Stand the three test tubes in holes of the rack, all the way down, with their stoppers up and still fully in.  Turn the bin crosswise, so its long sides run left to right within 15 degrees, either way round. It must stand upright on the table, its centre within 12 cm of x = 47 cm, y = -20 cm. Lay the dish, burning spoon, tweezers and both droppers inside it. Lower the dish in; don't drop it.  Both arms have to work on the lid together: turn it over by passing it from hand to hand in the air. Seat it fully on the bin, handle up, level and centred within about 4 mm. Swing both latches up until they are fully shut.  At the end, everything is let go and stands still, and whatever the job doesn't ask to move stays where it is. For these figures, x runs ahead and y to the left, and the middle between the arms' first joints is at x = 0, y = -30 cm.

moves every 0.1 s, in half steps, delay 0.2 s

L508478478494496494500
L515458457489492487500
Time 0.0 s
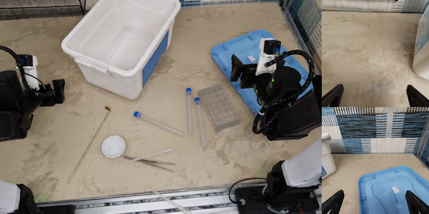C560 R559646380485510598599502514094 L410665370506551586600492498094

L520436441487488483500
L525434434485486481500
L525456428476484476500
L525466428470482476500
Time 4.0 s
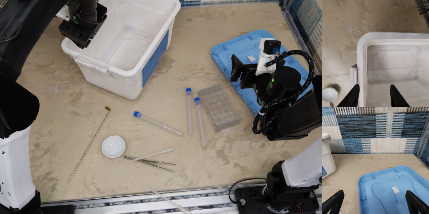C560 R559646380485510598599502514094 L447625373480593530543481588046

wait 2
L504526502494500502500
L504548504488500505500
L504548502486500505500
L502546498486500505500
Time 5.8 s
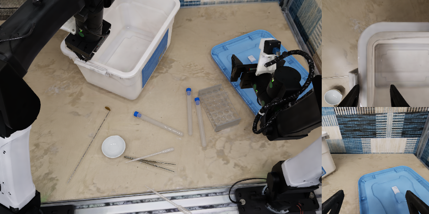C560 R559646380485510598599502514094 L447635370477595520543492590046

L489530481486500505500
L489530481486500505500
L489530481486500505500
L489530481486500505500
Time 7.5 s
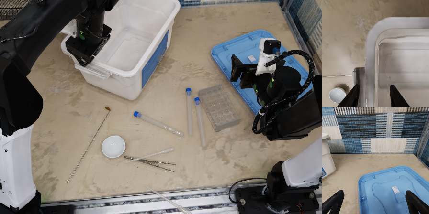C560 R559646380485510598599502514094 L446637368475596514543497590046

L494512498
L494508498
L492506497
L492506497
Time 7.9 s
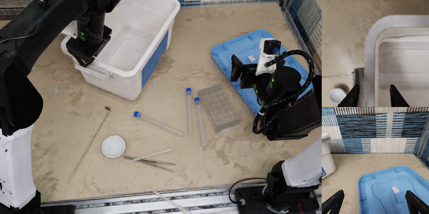C560 R559646380485510598599502514094 L446638368475596514543498590046

L494506498
L496502496
L496498498
hold
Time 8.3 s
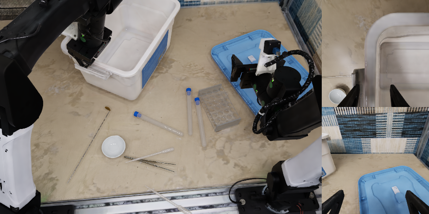C560 R559646380485510598599502514094 L446639367475596513543499590046

hold
L498496500
L498496500
L498496500
L498496500
L498496500
L498496500
L500496500
L500494500
L500494500
L500494500
L500494500
L500496500
L500496500
L500496500
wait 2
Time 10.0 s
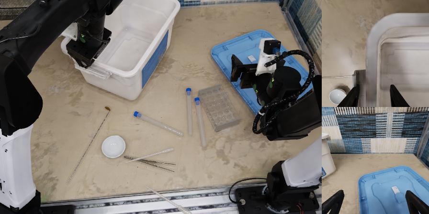C560 R559646380485510598599502514094 L446640367475596512542499591046

hold
hold
L500498500502500500460
L500500500502500500460
L500500500500500500476
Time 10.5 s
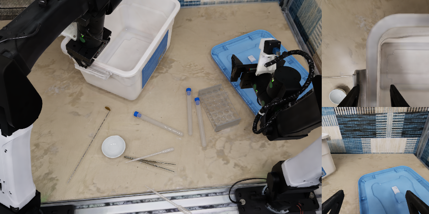C560 R559646380485510598599502514094 L446639367475596513542499591035

L500500500500500502486
L500500500500500502486
L500500500500500502485
L479500515500514502490
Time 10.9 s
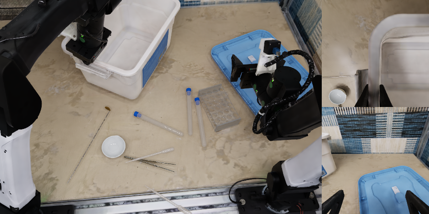C560 R559646380485510598599502514094 L446639367475596513542499591015

L458500531500528502490
L443500544500540502490
L436500550500548502490
L442500548500552504490
L449500546500556504490
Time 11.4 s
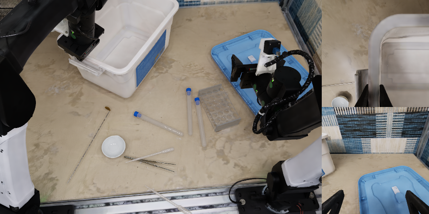C560 R559646380485510598599502514094 L440639371477596516550498586015

L455500545500560504490
L459500547500562504490
L463500545500564504490
L465500546500564504490
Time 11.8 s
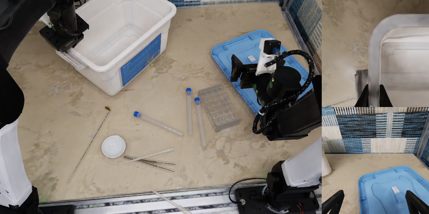C560 R559646380485510598599502514094 L430639379480596520566498575015

L471500548500564504490
L474500550500564504490
L489502541500552502490
L495506546500548502490
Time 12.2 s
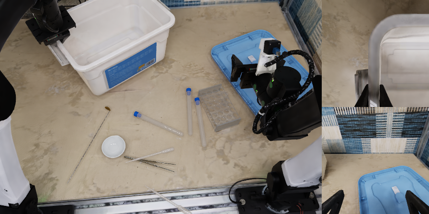C560 R559646380485510598599502514094 L422639384485596524582498557015

L499508546502544500490
L497510548502544500490
L499510538502534500490
L501510536502532500490
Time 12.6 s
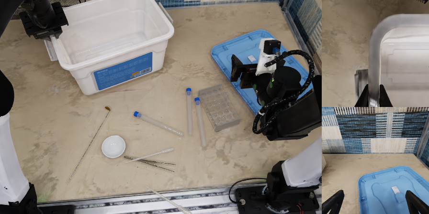C560 R559646380485510598599502514094 L420638387488596526590499543015

L503510536502530500490
L501510538502530500490
L499510538502528500490
L497510536502528500490
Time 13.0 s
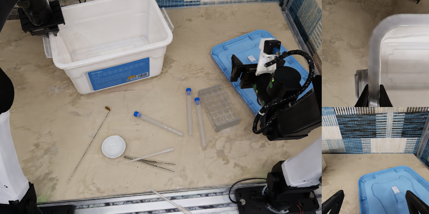C560 R559646380485510598599502514094 L418638391492596527595499531015

L498510532502526500490
L500510526500520500490
L502510522500516500490
L505510520502512500490
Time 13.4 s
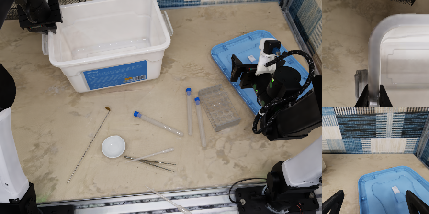C560 R559646380485510598599502514094 L417638393495596528597499523015

L505512516502510500490
L503512516502510500490
L505512516502510500490
L503512516502508500490
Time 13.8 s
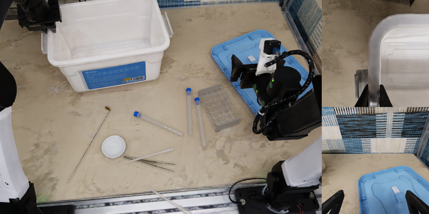C560 R559646380485510598599502514094 L417638394495596528598499522015

L503510514502506500490
L503508512
L501504508
L498502506
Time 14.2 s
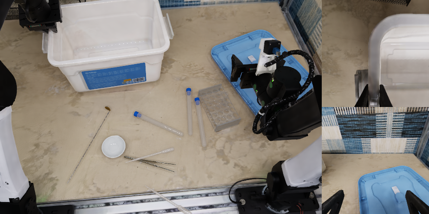C560 R559646380485510598599502514094 L417639395497596528598497518015

L496500504
L496500504
L496500504
L496500502
L496500502
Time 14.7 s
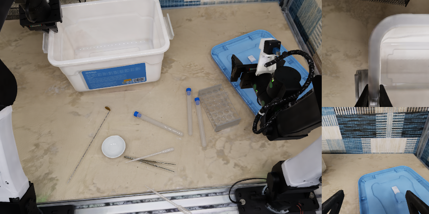C560 R559646380485510598599502514094 L418639396498596528598497517015

L496500502
L496500502
L496500502
L496500502
L496500502
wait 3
L496500502
L496500502500498504532
L496500502500498504532
L500498500500500500523
L507498492499502492500
L513498491499502490500
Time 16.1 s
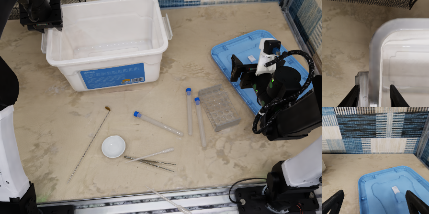C560 R559646380485510598599502514094 L416640397492595529598502518045

L515498491499502490500
L518454479505504488500
L520408469511506489500
L522404441507510490500
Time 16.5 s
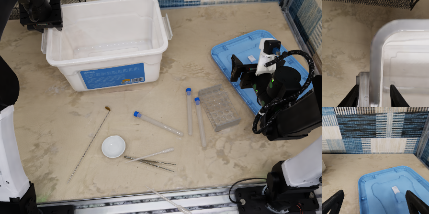C560 R559646380485510598599502514094 L416640397492595529598502518046

L526406418506512494500
L529428398500516496500
L532462392492520497500
L535486400488522497500
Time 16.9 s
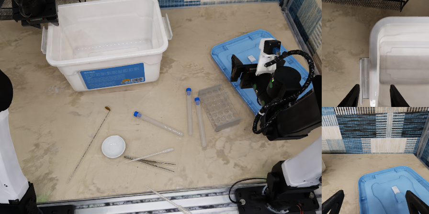C560 R559646380485510598599502514094 L418631393496595532599498517046

L533500400486522499500
L525498424488518499500
L525494424490520499500
L528492418492520499500
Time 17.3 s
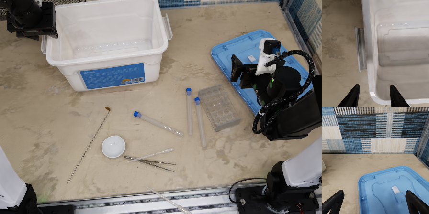C560 R559646380485510598599502514094 L422627377498596528599499510046

L531500400488522499500
L526494422492518497500
L527502424490520497484
L530516422488520499484
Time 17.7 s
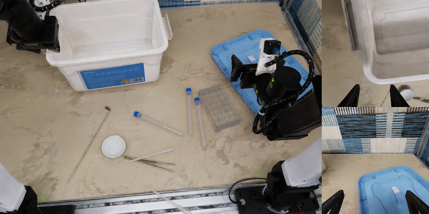C560 R559646380485510598599502514094 L426627365500597523600500502046

L537528406484524501492
L529516428488520499500
L529520434490520499500
L531532434488520499500
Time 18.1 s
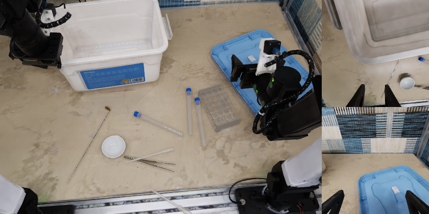C560 R559646380485510598599502514094 L430630354501598518600500494030

L538550422484524501500
L530534442488520499500
L529536452492518499500
L531544454492518499500
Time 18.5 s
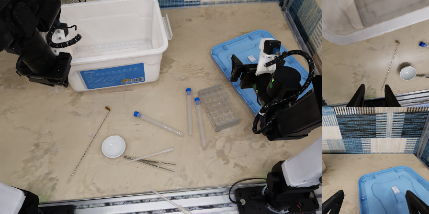C560 R559646380485510598599502514094 L435636344501599510599500485030

L538560443488522501500
L529544454490516499500
L527544460492514499500
L529550460494514500500
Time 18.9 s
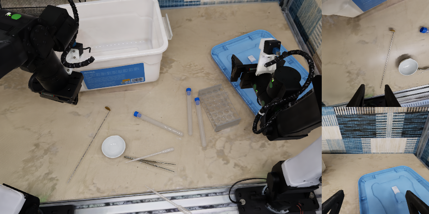C560 R559646380485510598599502514094 L439643337501600506597500477030

L531560452490516499500
L525548460492512499500
L516542475494506498500
L511542483
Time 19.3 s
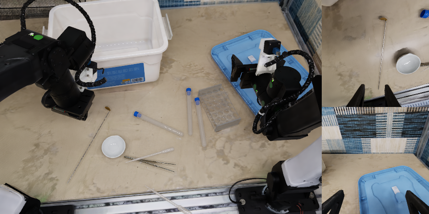C560 R559646380485510598599502514094 L444653331500600500594501467030

L507544482
L507540482494502500500
L507534484494502500500
L507530484494504500500
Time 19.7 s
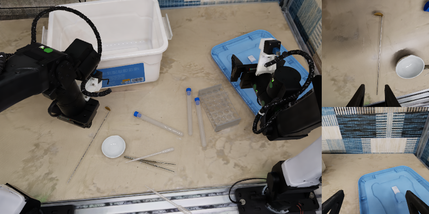C560 R559646380485510598599502514094 L446659329500600500594500466030

L503532482492502499500
L501532480492502501500
L501530480492502501500
L502530478490502501500
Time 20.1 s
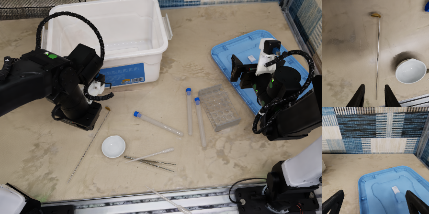C560 R559646380485510598599502514094 L447662330500600501594500465030

L499524480490502501500
L499520480490502501500
L499516480492502501500
L497514480490502501500
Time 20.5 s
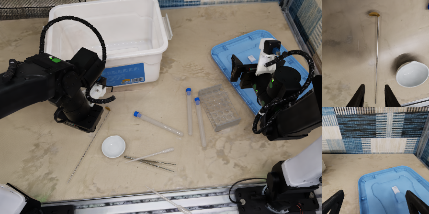C560 R559646380485510598599502514094 L447664329500600501593500464030

L498514478490502501500
L498512478490502501500
L497512480492502501500
L497506484494500502500
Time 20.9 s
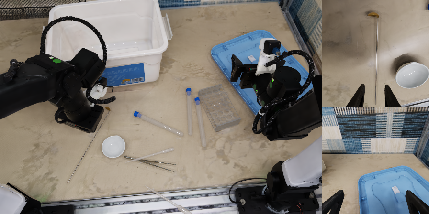C560 R559646380485510598599502514094 L447665329501600501593500464030

L499504490
L498500496
hold
hold
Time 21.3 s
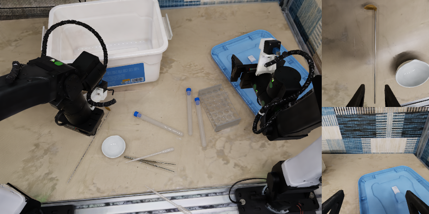C560 R559646380485510598599502514094 L447666328501600499593499464030

hold
hold
hold
L500522504
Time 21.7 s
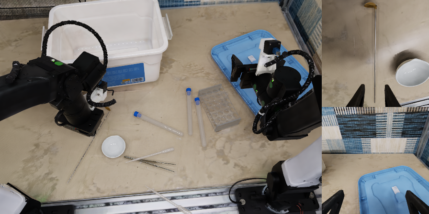C560 R559646380485510598599502514094 L447666327500600498593499464030

L502540506500502500500
L501550508
L503534512
L507524519506502496500
L507520519508502495500
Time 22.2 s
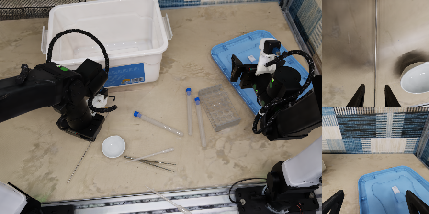C560 R559646380485510598599502514094 L446672325498600494593500464030

L505526514506502496500
L503524510504502496500
L505520512504502496500
L505518514506502496500
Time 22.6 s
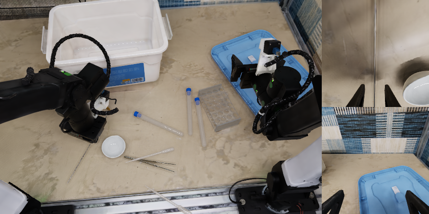C560 R559646380485510598599502514094 L447676326499600495593499464030

L505518512506502498500
L503518512
L503512512
L501506512
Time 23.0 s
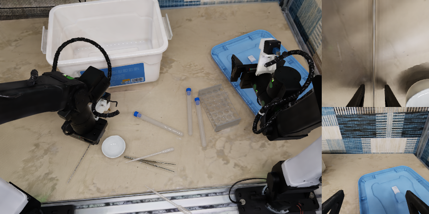C560 R559646380485510598599502514094 L447679326499600496593499464030

L501506510
L501506510
L499506510
L499506512
L499506512
L501506510
L502502506
L500500500
L498500502504502498470
L498500502504502498470
L500500502502502498490
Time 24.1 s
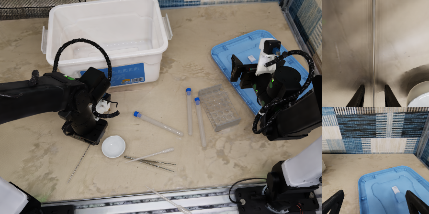C560 R559646380485510598599502514094 L447679326500600496593499464020

hold
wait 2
L500454504
L500408506
L501364510
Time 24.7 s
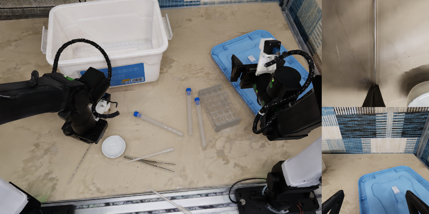C560 R559646380485510598599502514094 L447679326499600496593499464002

L503340516508502497499
L498386502
L489440485
L485482481494502504499
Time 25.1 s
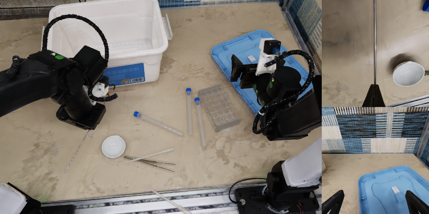C560 R559646380485510598599502514094 L449661330502600500593498464002

L491488491
L496488500
L500488504
L502488506
